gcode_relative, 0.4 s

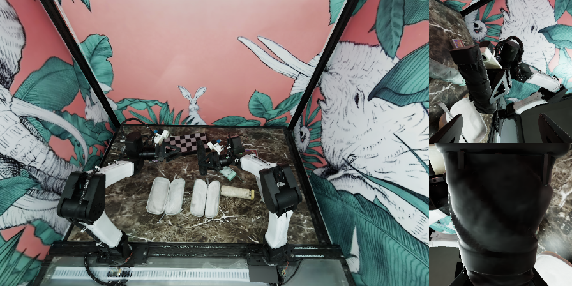R 345 -10 157, -8 96 -28, 24 -25 -94, 45. L 367 99 226, 12 -99 -5, -37 -10 92, 83. Camera -119 -60 889, 63 -1 -77, 1 -100 1

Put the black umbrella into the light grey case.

T1 G91 G1 X-3.1 Y11.8 Z5.2 A3.4 B1.4 C-1.0 S29.7
T2 G91 G1 X6.1 Y-4.9 Z1.8 A-3.7 B1.3 C-1.3 S83.3
